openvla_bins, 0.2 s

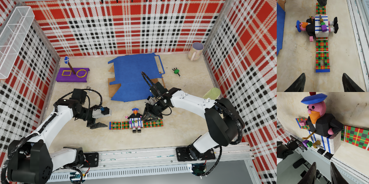R 32 151 816, -62 62 48, 78 41 47, 26. L -173 149 795, 69 36 63, 3 86 -51, 65. Camera 874, 0 -52 -86

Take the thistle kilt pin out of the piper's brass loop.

130 131 128 133 120 136 0 147 129 127 127 115 129 178
